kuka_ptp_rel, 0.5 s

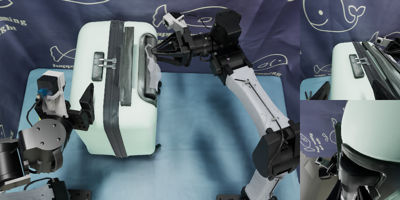R joints 22 105 95 11 -83 89, 340 8 397, -25 97 1, 3 1 -100, 26. L joints -65 54 88 -54 -53 -22, 208 183 461, 96 -17 -21, -16 -98 9, 66. Camera -79 10 1061, 40 1 -92, 3 -100 0

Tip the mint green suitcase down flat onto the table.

R: PTP_REL {A1 2.87, A2 2.54, A3 3.13, A4 -0.23, A5 2.65, A6 0.46}
R: GRIP(0.0)
L: PTP_REL {A1 -8.67, A2 2.95, A3 0.07, A4 -1.33, A5 -6.62, A6 -3.44}
L: GRIP(59.5)
